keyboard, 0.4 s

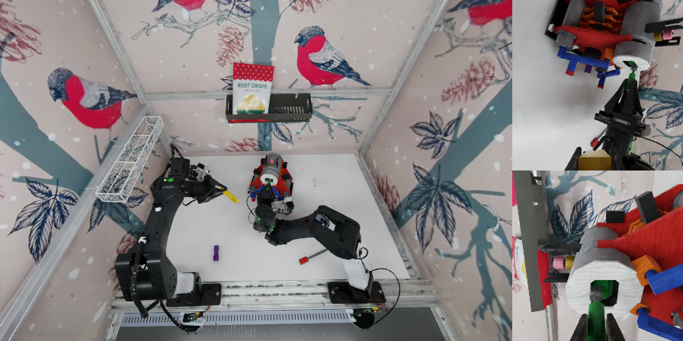R 38 710 498, 20 0 98, 0 100 0, 13. L -147 645 443, 69 62 37, 62 -77 13, 19. Camera 897, -2 77 64, 100 2 0

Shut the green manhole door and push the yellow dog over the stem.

R> a3 f5 w1 q1 x13 L> x13
